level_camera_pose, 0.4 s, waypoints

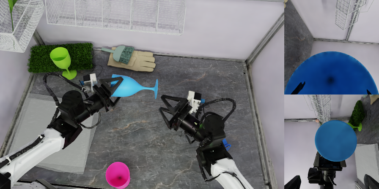R 89 645 301, -76 3 65, 1 100 -3, 90. L -68 646 371, 76 7 65, 4 -100 6, 79. Camera 913, 2 88 47, 100 -2 0
R522661325424503565501600497090 L483662343576507565504400506079

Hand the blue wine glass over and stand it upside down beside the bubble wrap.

R521659326425499566500600501091 L484659341578502563501400502067
